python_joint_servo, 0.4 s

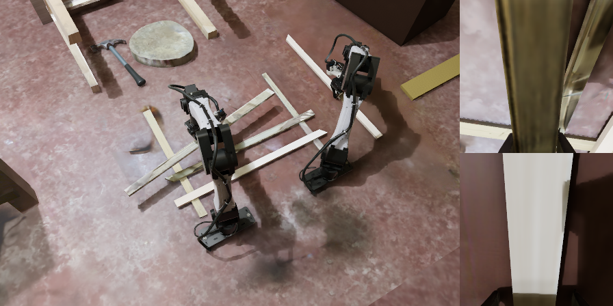R joints -45 126 92 -57 1 -46, 291 -510 15, 0 0 -100, 3 -100 0, 55. L joints -11 101 78 -67 1 68, 318 155 107, 2 0 -100, -98 -19 -2, 32. Camera -378 419 1292, 44 -24 -87, -49 -87 0
right.servo_j([-0.784, 2.206, 1.612, -0.990, 0.011, -0.807])
right.gripper.move(0.055)
left.servo_j([-0.199, 1.766, 1.367, -1.162, 0.009, 1.181])
left.gripper.move(0.032)

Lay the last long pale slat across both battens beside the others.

right.servo_j([-0.784, 2.206, 1.609, -0.983, 0.011, -0.807])
right.gripper.move(0.000)
left.servo_j([-0.347, 1.921, 1.497, -1.154, 0.005, 1.189])
left.gripper.move(0.000)
